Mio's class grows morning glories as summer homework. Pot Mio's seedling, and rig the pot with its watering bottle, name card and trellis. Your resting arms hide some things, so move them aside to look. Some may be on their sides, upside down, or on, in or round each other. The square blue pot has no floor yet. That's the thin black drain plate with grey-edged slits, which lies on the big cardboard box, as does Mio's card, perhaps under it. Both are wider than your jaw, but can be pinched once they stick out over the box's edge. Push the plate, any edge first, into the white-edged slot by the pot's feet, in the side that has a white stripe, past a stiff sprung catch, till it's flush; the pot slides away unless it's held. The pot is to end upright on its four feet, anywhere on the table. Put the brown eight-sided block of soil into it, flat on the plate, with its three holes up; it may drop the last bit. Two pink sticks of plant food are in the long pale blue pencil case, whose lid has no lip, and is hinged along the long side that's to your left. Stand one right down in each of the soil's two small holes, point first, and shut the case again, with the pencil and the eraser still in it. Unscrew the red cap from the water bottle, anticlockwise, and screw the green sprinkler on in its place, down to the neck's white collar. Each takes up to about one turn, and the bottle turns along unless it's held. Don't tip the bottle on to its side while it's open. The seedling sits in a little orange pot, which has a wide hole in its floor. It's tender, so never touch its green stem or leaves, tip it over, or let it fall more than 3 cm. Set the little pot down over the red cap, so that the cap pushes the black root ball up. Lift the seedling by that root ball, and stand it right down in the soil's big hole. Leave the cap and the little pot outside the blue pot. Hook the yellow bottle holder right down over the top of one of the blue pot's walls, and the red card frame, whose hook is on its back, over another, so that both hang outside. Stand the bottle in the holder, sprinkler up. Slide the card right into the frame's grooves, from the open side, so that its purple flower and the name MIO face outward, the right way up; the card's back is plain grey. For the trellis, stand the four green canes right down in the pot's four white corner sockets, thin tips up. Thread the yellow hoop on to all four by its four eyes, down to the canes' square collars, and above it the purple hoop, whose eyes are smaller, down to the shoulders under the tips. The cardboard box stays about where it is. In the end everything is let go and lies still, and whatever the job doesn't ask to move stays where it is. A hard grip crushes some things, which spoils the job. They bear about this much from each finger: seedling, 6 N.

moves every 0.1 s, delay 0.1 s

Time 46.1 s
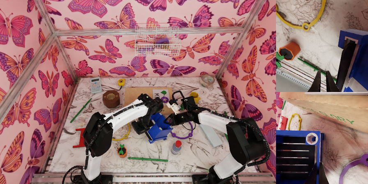C551 R537702360428568516568562539004 L496693334488599493585514551010

L497497502
L498498501
L499498500
hold
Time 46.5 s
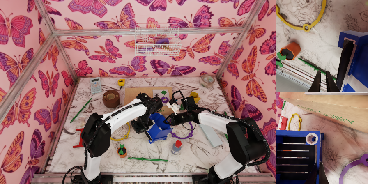C551 R537702360428568516568562539004 L496692334488599493585513551010

hold
hold
hold
hold
